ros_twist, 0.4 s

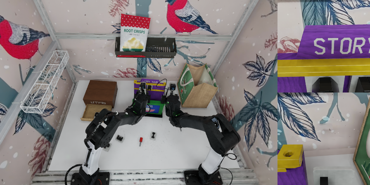R 471 -156 197, 98 -11 -13, -12 -99 0, 6. L 491 12 186, 98 -12 -14, -12 -99 0, 31. Camera -128 72 919, 63 -3 -78, -2 -100 2

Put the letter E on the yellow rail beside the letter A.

right_twist: {linear: {x: 0.010, y: 0.016, z: -0.004}, angular: {x: 0.00, y: 0.00, z: 0.00}}
right_gripper: {position: 0.000}
left_twist: {linear: {x: -0.120, y: 0.037, z: 0.001}, angular: {x: -0.09, y: 0.22, z: 0.12}}
left_gripper: {position: 0.031}
